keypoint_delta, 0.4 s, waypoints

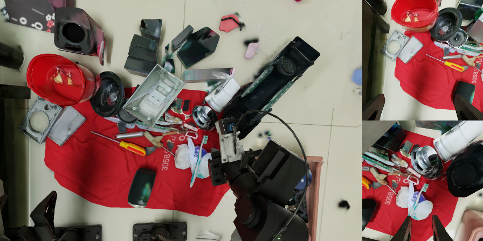R 141 484 -113, -9 96 25, 98 4 20, 28. L -270 396 -181, 0 89 46, 100 0 -1, 92. Camera 693, 9 99 -7, 100 -9 0

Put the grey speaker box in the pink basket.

R372499574474496454446499503 L500500500505500500496500500
